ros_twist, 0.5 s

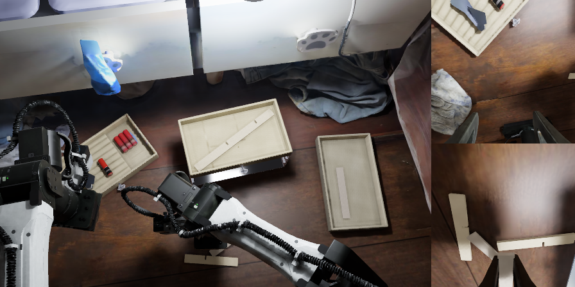R 260 19 54, 0 -2 -100, 99 -11 0, 16. L 306 266 180, -1 0 -100, -26 -97 0, 60. Camera 143 26 967, 32 -5 -95, -14 -99 0

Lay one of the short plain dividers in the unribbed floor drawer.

right_twist: {linear: {x: -0.014, y: -0.073, z: 0.022}, angular: {x: 0.01, y: 0.00, z: -0.02}}
right_gripper: {position: 0.010}
left_twist: {linear: {x: 0.000, y: 0.000, z: 0.000}, angular: {x: 0.00, y: 0.00, z: 0.00}}
left_gripper: {position: 0.060}
